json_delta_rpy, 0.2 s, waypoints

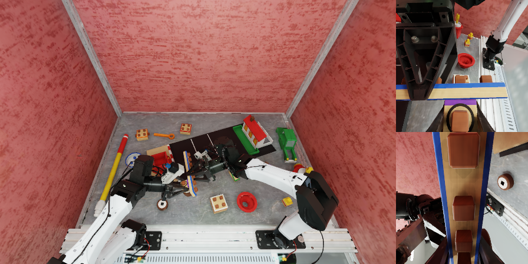R 202 78 203, -24 92 -32, -17 -36 -92, 31. L 157 99 206, 8 -93 -36, -96 -17 24, 31. Camera -119 58 886, 63 -1 -78, -1 -100 1

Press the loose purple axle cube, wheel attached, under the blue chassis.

{"right": {"position": {"x": -1.1, "y": -2.0, "z": 2.2}, "rotation": {"roll": 0.1, "pitch": -0.2, "yaw": -0.4}, "grip": 0.00}, "left": {"position": {"x": -3.6, "y": 1.1, "z": -3.7}, "rotation": {"roll": -0.1, "pitch": 0.9, "yaw": -0.4}, "grip": 0.00}}
